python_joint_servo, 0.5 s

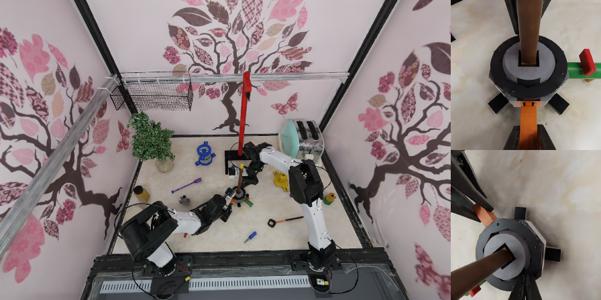R joints 29 130 104 -68 -31 -67, 330 -29 65, -28 43 -86, 96 13 -25, 0. L joints -50 89 24 26 -6 -4, 246 43 37, 58 -51 -63, -67 -74 -2, 13. Camera -127 63 894, 65 -1 -76, -3 -100 -1
right.servo_j([0.510, 2.268, 1.820, -1.188, -0.533, -1.166])
right.gripper.move(0.000)
left.servo_j([-0.874, 1.560, 0.416, 0.456, -0.104, -0.078])
left.gripper.move(0.013)

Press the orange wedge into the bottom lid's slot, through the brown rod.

right.servo_j([0.505, 2.261, 1.833, -1.217, -0.530, -1.174])
left.servo_j([-0.874, 1.566, 0.413, 0.455, -0.103, -0.077])
left.gripper.move(0.039)
